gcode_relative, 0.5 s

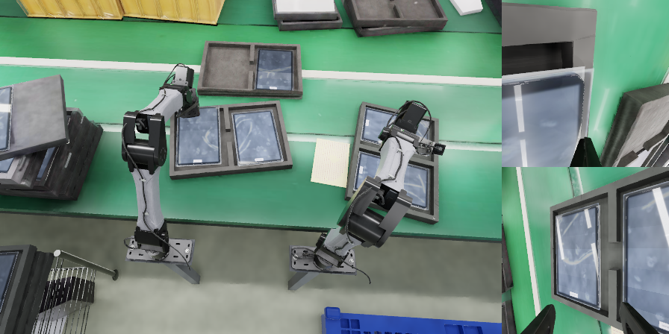R 346 -494 185, 46 -54 -71, -76 18 -63, 59. L 541 224 62, 51 -1 -86, 85 17 51, 0. Camera -195 -30 963, 47 2 -88, 6 -100 1

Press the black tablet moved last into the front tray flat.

T1 G91 G1 X0.0 Y0.0 Z0.0 A0.0 B0.0 C0.0 S60.0
T2 G91 G1 X27.1 Y1.5 Z18.5 A-0.5 B-8.5 C0.1 S0.0
